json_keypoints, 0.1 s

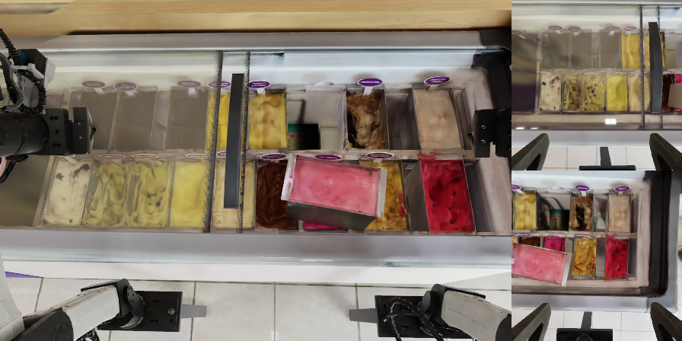R 271 -349 335, 44 0 -90, 2 -100 1, 94. L 276 348 345, 49 -2 -87, -1 -100 2, 94. Camera 1 3 891, 35 5 -94, 2 -100 -5
{"right": {"points": [219.0, -348.8, 442.6, 270.1, -292.2, 333.8, 272.9, -406.1, 335.5]}, "left": {"points": [217.1, 349.9, 449.8, 275.4, 290.7, 346.2, 276.1, 404.6, 344.1]}}

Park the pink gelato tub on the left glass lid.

{"right": {"points": [222.6, -346.6, 437.7, 270.5, -287.2, 328.9, 277.8, -401.0, 329.8]}, "left": {"points": [214.8, 341.7, 445.9, 271.8, 282.4, 341.6, 276.7, 396.3, 341.7]}}
